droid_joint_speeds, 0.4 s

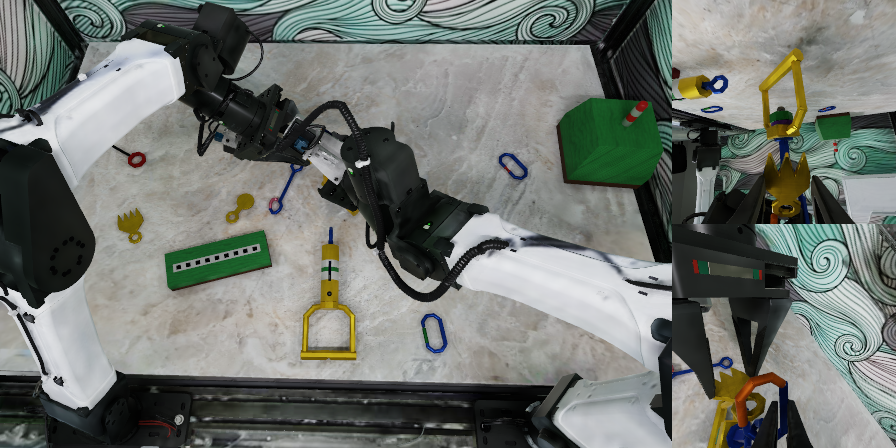R joints 47 91 54 13 20 -31, 363 -2 192, 83 39 -39, 55 -59 59, 6. L joints -19 118 101 -61 47 -99, 370 48 157, -11 -74 -66, 97 -22 9, 33. Camera -2 -18 698, 42 3 -91, 2 -100 -2

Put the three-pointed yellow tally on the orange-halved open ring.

[0.01, 0.00, 0.00, 0.00, 0.01, 0.00, 1.00, -0.02, -0.01, -0.03, 0.04, 0.00, -0.04, 1.00]
